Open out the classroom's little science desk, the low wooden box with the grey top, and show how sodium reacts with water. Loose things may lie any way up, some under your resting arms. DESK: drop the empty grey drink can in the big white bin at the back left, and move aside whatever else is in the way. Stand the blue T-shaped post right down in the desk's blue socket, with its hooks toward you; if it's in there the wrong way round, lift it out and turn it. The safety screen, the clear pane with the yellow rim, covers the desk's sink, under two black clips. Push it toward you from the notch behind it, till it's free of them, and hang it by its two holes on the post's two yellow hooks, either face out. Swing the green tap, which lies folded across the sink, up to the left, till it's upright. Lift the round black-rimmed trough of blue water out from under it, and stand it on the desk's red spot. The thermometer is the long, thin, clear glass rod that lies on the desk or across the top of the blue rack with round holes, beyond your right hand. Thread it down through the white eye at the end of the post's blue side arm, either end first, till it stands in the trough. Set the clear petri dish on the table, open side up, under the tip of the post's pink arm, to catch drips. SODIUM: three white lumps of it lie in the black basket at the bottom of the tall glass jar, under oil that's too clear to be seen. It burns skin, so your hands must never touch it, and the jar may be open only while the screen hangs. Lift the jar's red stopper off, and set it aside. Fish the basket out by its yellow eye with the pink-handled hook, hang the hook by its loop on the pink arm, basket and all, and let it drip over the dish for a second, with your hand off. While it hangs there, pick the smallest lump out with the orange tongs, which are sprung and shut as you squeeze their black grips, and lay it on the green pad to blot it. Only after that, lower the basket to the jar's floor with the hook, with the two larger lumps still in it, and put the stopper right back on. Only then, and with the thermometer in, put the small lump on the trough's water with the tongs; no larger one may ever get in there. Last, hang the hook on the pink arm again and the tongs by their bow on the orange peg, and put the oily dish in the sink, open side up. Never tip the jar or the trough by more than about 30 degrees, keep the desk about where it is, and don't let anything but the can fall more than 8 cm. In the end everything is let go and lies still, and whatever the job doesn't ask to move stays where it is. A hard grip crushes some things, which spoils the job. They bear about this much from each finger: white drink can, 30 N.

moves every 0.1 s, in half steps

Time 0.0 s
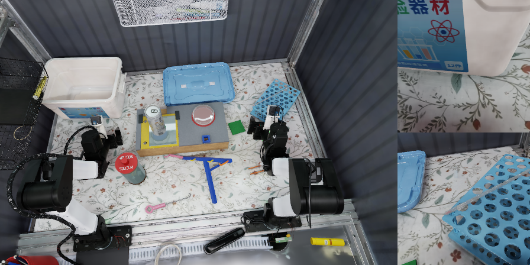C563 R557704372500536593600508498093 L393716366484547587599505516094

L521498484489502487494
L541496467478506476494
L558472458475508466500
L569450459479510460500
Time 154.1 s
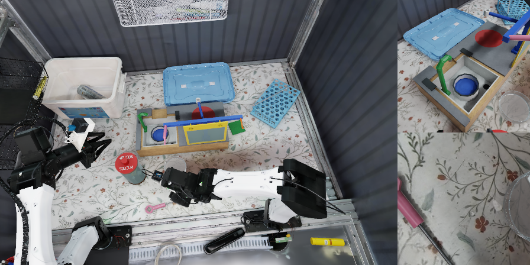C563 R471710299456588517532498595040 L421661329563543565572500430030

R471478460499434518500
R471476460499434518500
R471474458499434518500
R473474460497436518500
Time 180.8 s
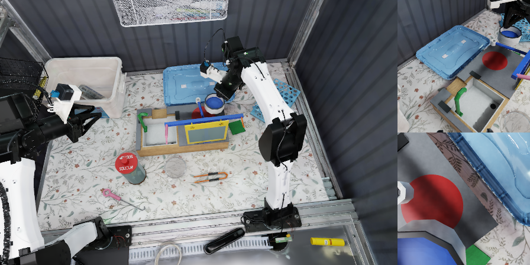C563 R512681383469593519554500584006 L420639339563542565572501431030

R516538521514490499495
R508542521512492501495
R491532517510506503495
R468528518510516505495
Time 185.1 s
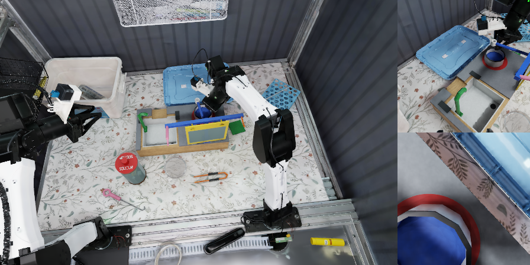C563 R504698382475595519559500581016 L420639339563542565572501431030

R561456487499476486500
R571466494499474482500
R576476498498470478500
R582480503498468476500
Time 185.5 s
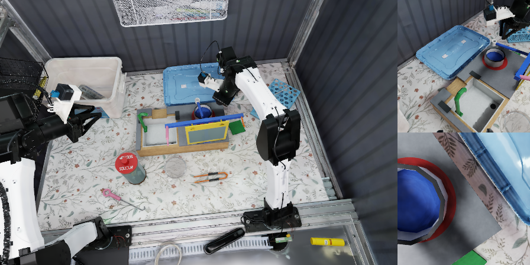C563 R514691384479596518549495587016 L420639339563542565572501431030

R590488509498468472500
R598500508495468467500
R576504502494472471500
R568504501494470469500
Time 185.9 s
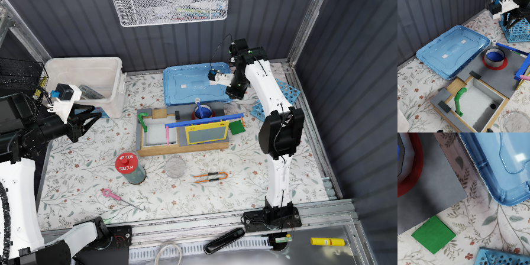C563 R526689388488598517537489592016 L420639339563542565572501431030

R566502501495468465500
R562504503495464461500
R556508501495462459500
R550512496493462459500
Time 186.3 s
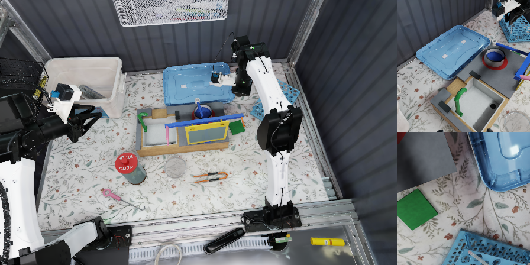C563 R532689390500599516519484597016 L420639339563542565572501431030

R548512496493462457500
R546512498495460457500
R546512498495460457500
R544512500496460455500
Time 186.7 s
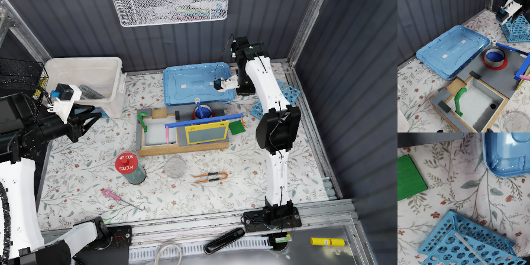C563 R538690391513598517498483599016 L420639339563542565572501431030

R540514499496460455500
R538512501496460455500
R536508501498458456500
R538500503500458456500
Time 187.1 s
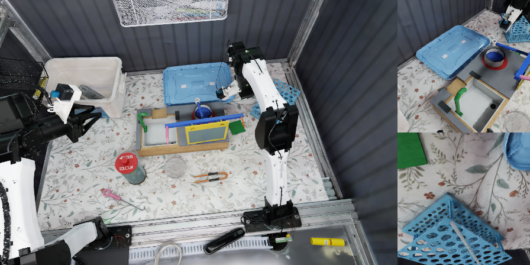C563 R542694392527595517477489597016 L420639339563542565572501431030

R538494503501460458500
R528476502505470468500
R526466502506474470500
R526466498506474470500
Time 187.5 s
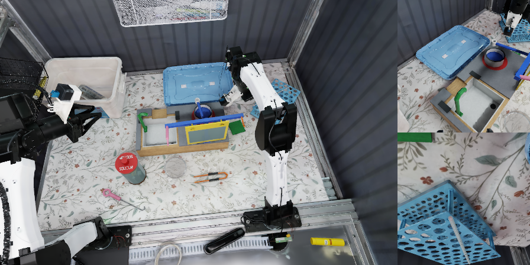C563 R545696393536591521461495592016 L420639339563542565572501431030

R525472492504478474500
R521476486502482478500
R519478486501488482500
R517478483501490484500
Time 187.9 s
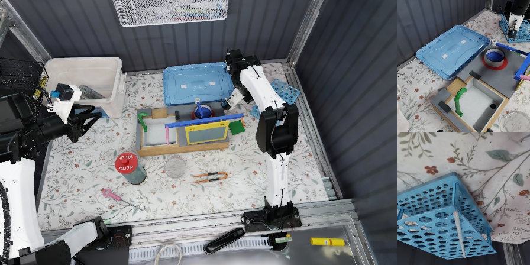C563 R547697392540589522454499589016 L420639339563542565572501431030

R513478485503494486500
R511474487503496488500
R511472489505496490500
R511472489505498490500
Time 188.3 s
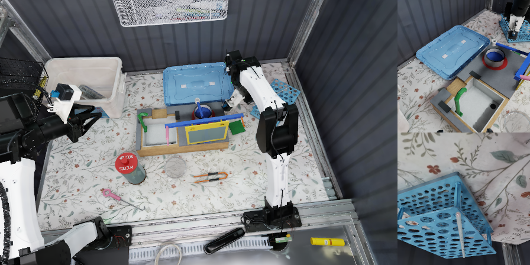C563 R547697391541588523452500588016 L420639339563542565572501431030

R511472489505498490500
R509476491503498492500
R507486493
R504498494
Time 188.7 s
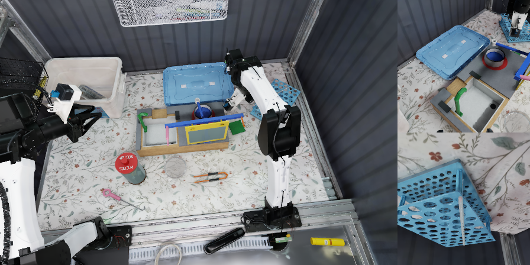C563 R548693391544586526451498587016 L420639339563542565572501431030

R504506494
R502506494
R500506496
R500506498
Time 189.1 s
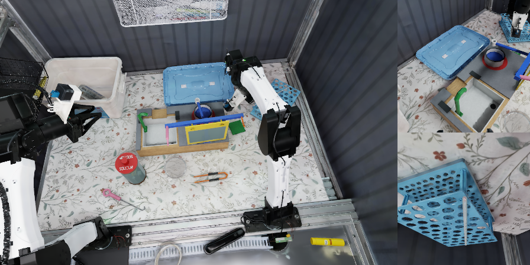C563 R549693390544586525451500587016 L420639339563542565572501431030

R500504500
R500504500
R500504500
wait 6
R505522516506498502500
R511544533510494503500
R517554534508494503500
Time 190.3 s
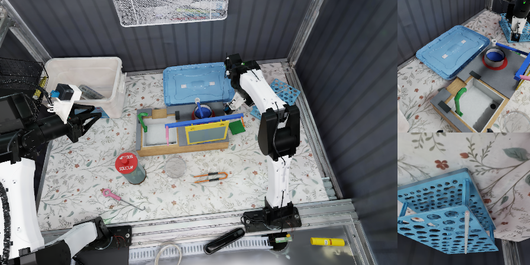C563 R549699390545586524449502586016 L420639339563542565572501431030

R521542536510496503500
R521532536510498505500
R518534530508498505500
R510530523506498504500
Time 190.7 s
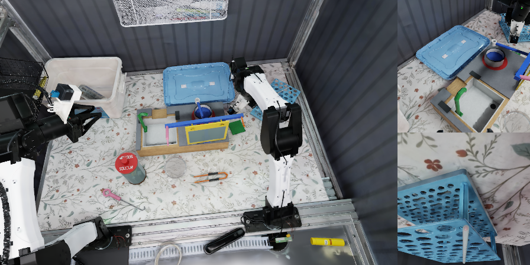C563 R553705393545586526449500586016 L420639339563542565572501431030

R506528521
R505526518
R505528516
R503526512
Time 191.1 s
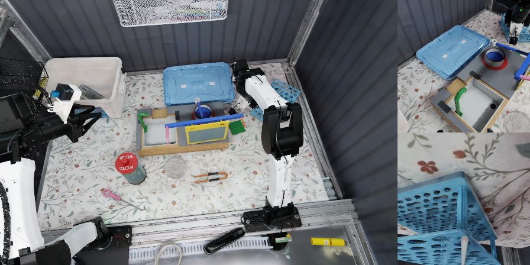C563 R555707394544585528448499585016 L420639339563542565572501431030

R503526512500500504500
R503526510498502504500
R505532506
R505532506
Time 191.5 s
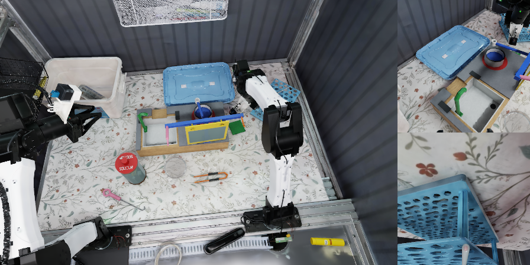C563 R555709394544586527448500586016 L420639339563542565572501431030

R504526506
R501520508
R499520508
R500518506
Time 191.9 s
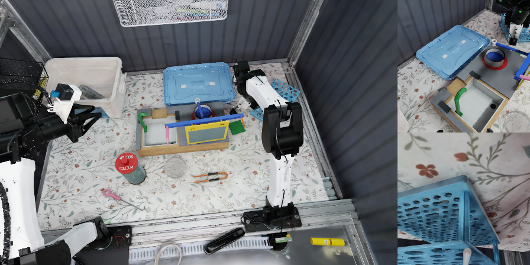C563 R556709394544586527449500586016 L420639339563542565572501431030

R500520506
R500516506
R500510504
R498504502
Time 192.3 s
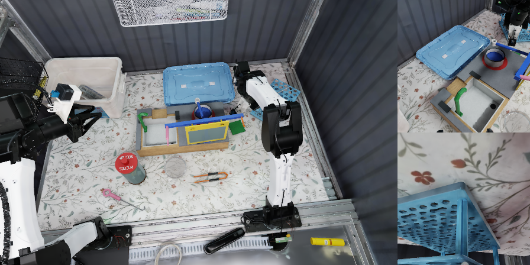C563 R556711395543586526449500586016 L420639339563542565572501431030

hold
hold
R498502502500500500484
R498502502500500500484
hold
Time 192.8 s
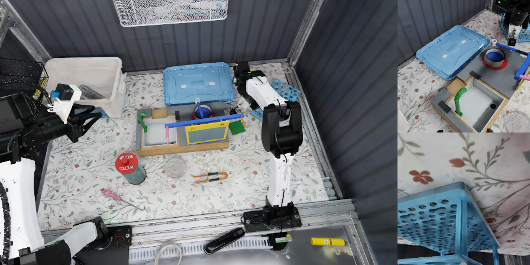C563 R556711395543586527449499586004 L420639339563542565572501431030

hold
hold
hold
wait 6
R501482484492500499496 L516508521502500502500
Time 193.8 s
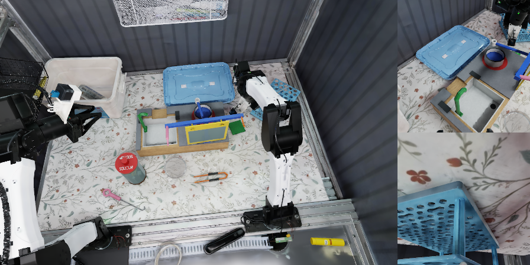C563 R556711395543586527449499586004 L421638339563542565572501430030

R502460472488502501496 L533516545504500506500
R492446469489504509496 L549530558501502508500
R486434471493506515496 L551542566497502508500
R480428474497510518496 L549548566497500508500
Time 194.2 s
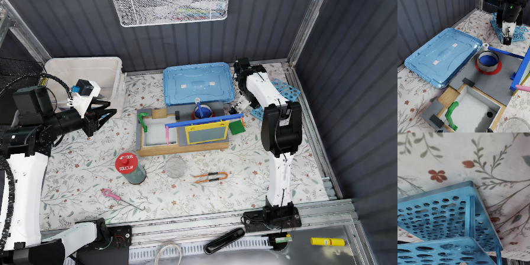C563 R554707392540590520450503586004 L431642345567544560566502425030

R486438481501508514496 L528536550499496508500
R480442478501510518496 L530534547499498508500
R476446474500512524496 L538534547499500508500
R468434475504514530496 L552542552497504508500
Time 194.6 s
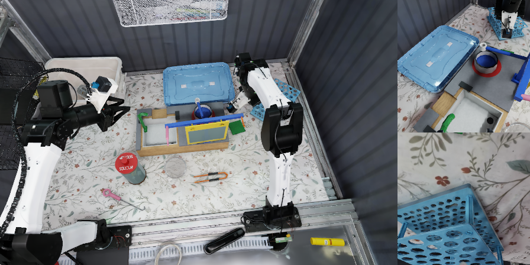C563 R552703390533593516453501588004 L438646350568546557563503423030

R474440480506512525496 L541536543498502506500
R472436476504512524496 L538532545500502506500
R468426475506514527496 L544528548502504506500
R462416475507516533496 L556534553499506508500
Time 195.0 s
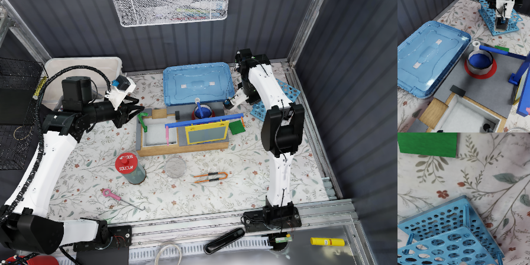C563 R547700389523596513458497591004 L447653355570550551558501419030

R472426478506512527496 L545522544502504506500
R472424474506512527496 L543520544502502506500
R468418473508512529496 L544518546504504506500
R464412471507514533496 L556524555503506508500
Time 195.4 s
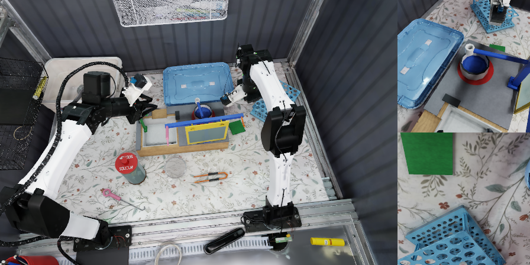C563 R542695386511599511465494593004 L457660360572554544552500415030

R472420476508512527496 L545524544502504506500
R470416474510514531496 L543526544502504506500
R468412471509516533496 L546524546502504506500
R466406471509516535496 L554524551501506508500
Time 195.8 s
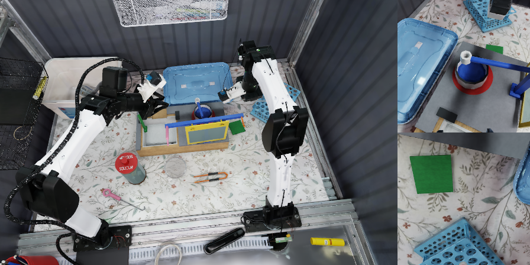C563 R537690384499600509472491595004 L466665366573556538547498412030

R456394470511518543496 L558530549501508508500
R448388468508520547496 L553532544500506506500
R445384463508522553496 L529520532502502506500
R441380461508524555496 L511512519
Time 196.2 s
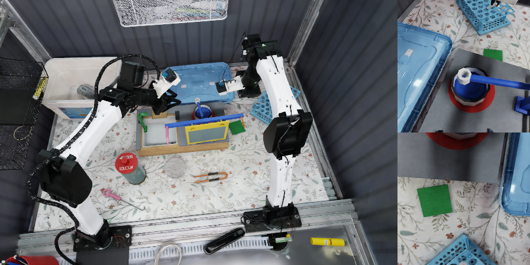C563 R531681381480598510483487598004 L475669371574558534543498410030

R439380457507524557496 L499502512504498504500
R437378459507524559496 L495500510
R437378461507524559496 L495500510504498504500
R437380461507524559496 L495500510
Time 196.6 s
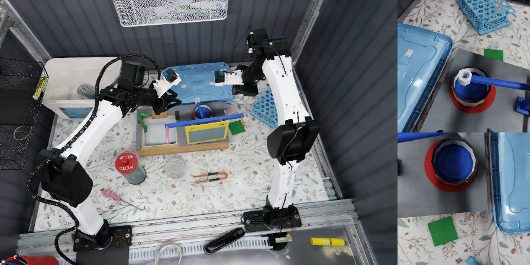C563 R523669377459590513498485599004 L475669371574558534543498410030

R437386465505524559496 L495500508
R434386469505524561496 L496506506
R429382480505524561496 L496510504
R425380490503522560496 L498510502
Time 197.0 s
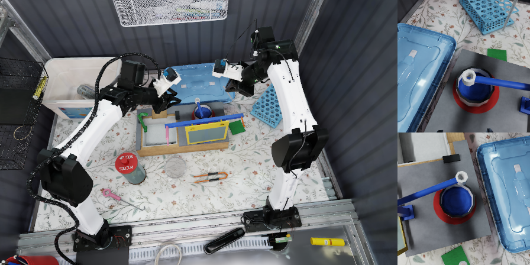C563 R515659374442579518515490598004 L474669372573558535543500410030

R438398495506516547496 L500504500
R434398501506514545496
R431390506507514543496
R439392505509512539496
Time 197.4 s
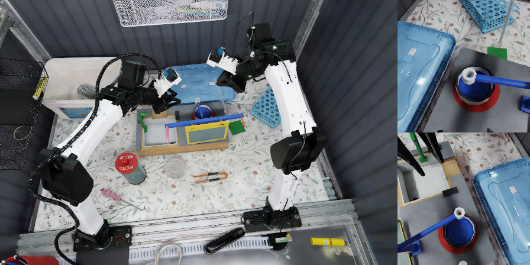C563 R507651375431570521526496597004 L474669372573559535543500410030

R437390513513510539496
R440406517509508537496
R448416518510506531496
R452418518512504529496
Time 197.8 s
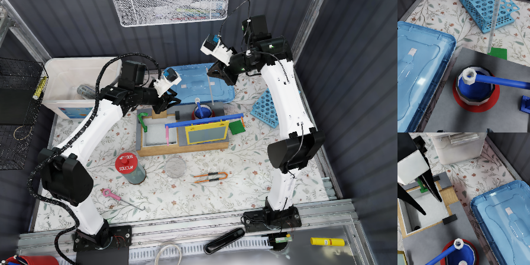C563 R500644378425561525532500595004 L474669372573559535543500410030

R459424515512504527496
R461424511514502525496
R463426507516500523496
R469430506516498519496
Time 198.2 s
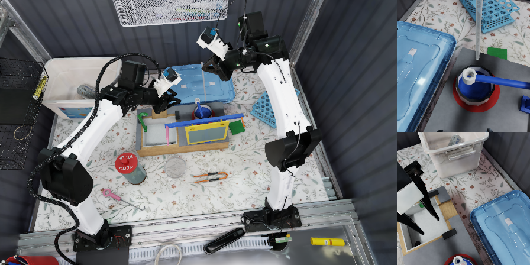C563 R496640381422557527535503594004 L474669372573559535543500410030

R476444500517498517496
R480454496515496513496
R483464491513496513496
R483462487515494511496
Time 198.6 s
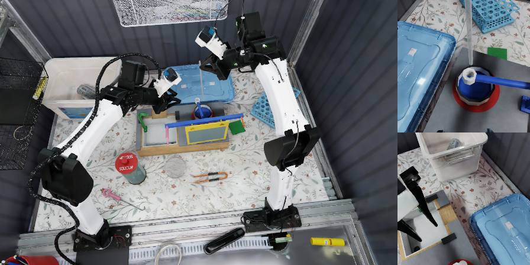C563 R495642382422556527535505593004 L474669372573559535543500410030

R485462485515494511496
R487446483519494512496
R489436483521496512496
R491430481521496512496
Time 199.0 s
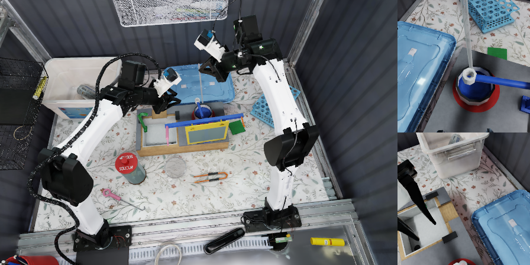C563 R494645383422557526535506594004 L474669372573559535543500410030

R492432479521496512496
R492432479519496512496
R492432479519496512496
R493436481519496512496
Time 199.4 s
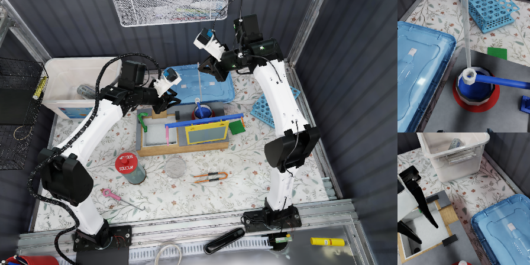C563 R493641381421554527534503594004 L474669372573559535543500410030

R495450486515496509496
R498474494507498507496
hold
R498514506
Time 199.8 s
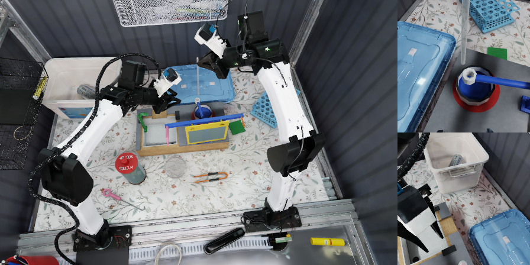C563 R493634379418549530533498594004 L474669372573559535543500410030

R500516506
R500514506
R500514506
R500512506
R500512506
R500510506
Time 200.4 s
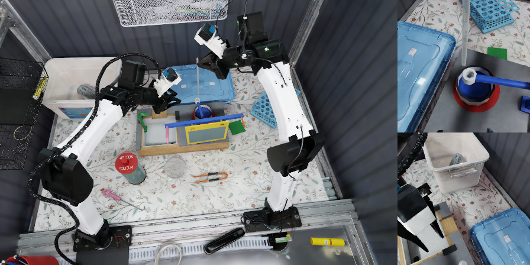C563 R493635380418549529533499594004 L474669372573559535543500410030

R500510504
R502506502
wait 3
R498500494498502496496
R495500490496502494496
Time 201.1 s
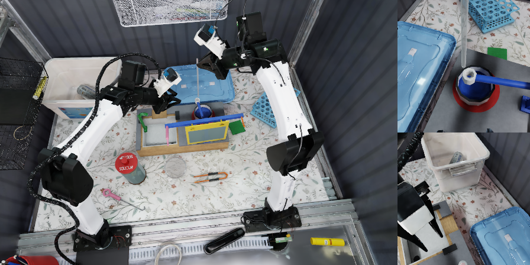C563 R492637380418550528533500594004 L474669372573559535543500410030

R495500490497504492496
R489490489498502494496
R487482489502502494496
R491484491
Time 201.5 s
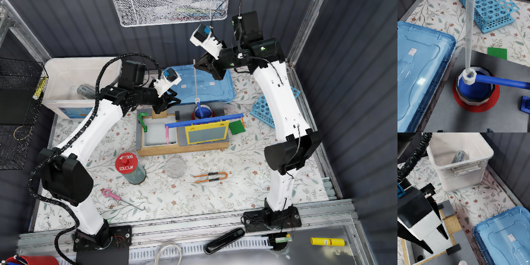C563 R490635378419551527532500595004 L474669372573559535543500410030

R496490494
R502496498
R504496500
R504494500
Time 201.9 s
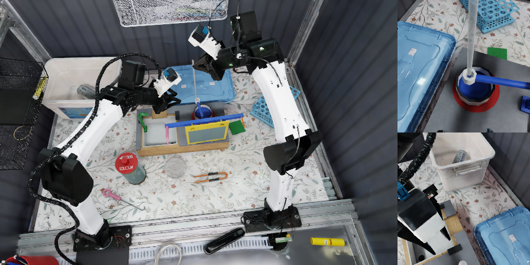C563 R490635378419552527532500595004 L474669372573559535543500410030

R504494500
R502494500
hold
hold
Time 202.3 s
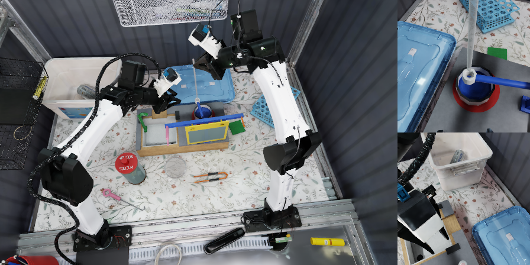C563 R490634378420553529533499594004 L474669372573559535543500410030

hold
hold
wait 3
R500500502502500502496
R498502504504500504496
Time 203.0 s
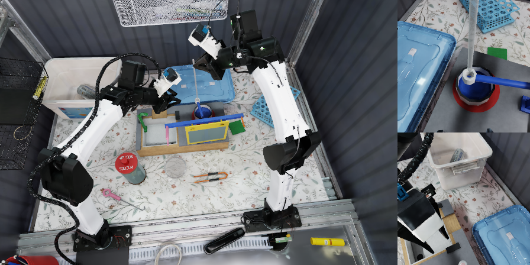C563 R490635378420553529533499594004 L474669372573559535543500410030

R498506504
R500504500
R502490494510498505496
R505484492512498505496
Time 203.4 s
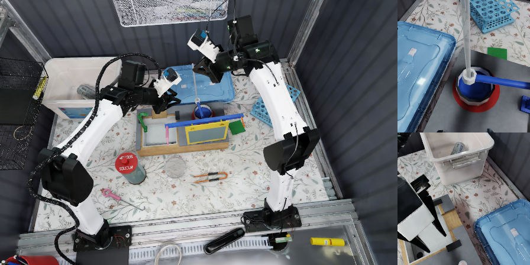C563 R489641379421555527534502594004 L474669372573559535543500410030

R505480490512498505496
R505482490512498505496
R505486490512498505496
R505488490512498505496
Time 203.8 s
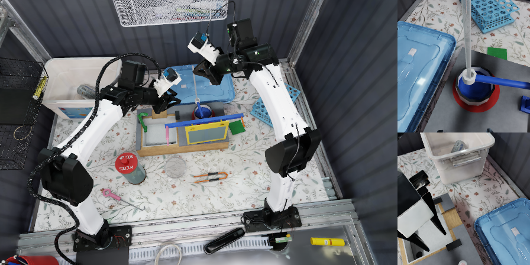C563 R489644379421555527534502594004 L474669372573559535543500410030

R505488490510498505496
R507486491510498505496
R507486489510498505496
R507482489510498505496
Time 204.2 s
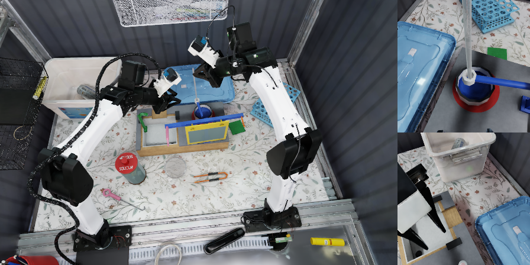C563 R489646379421555527534502594004 L474669372573559535543500410030

R507476491510498505496
R507472491510498505496
R507472491510498505496
R507472491510498505496
R505472490510498505496
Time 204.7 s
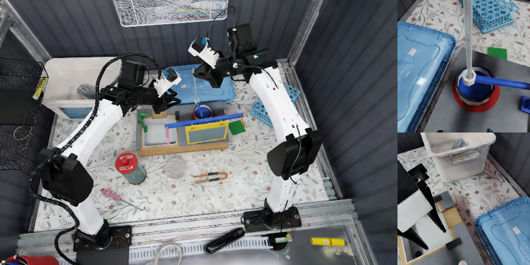C563 R489646379421554527534502594004 L474669372573559535543500410030

R505476490508498505496
R503484492506498502496
R500494496
R498504500
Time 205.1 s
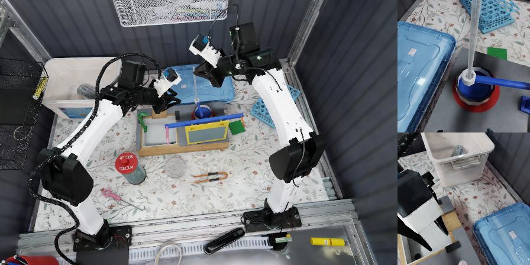C563 R490642377420552529533498594004 L474669372573559535543500410030

R498506502
R498506502
R498506502
R500506502
R500506502
R500506502
R498506502
R498506502
R498512506
R497518508502500500496
R497528508
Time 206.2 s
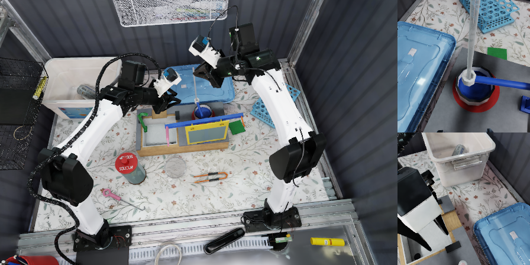C563 R489644377420552528532499595004 L474669372573559535543500410030

R498530506
R500518504506500500496
R500510502508502503496
R502506500510502503496
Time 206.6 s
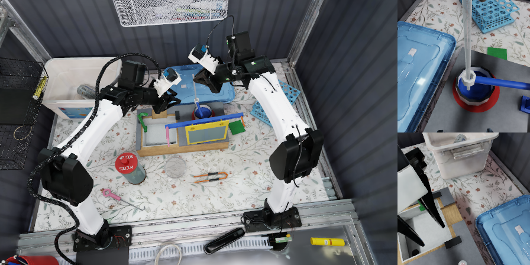C563 R489653378420554527532501595004 L474669372573559535543500410030

R502504498510502503496
R502502500512502503496
R500504500510502503496
R502506500510502501496
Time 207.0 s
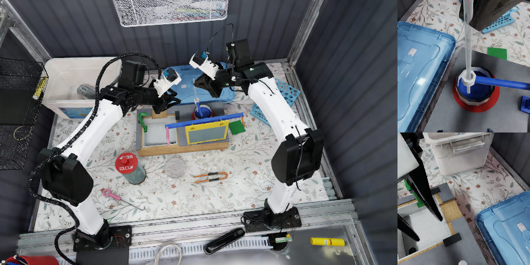C563 R489658378420554527532501595004 L474669372573559535543500410030

R502502500510502501496
R502498500508502501496
R502490500508502503496
R502488498508502501496
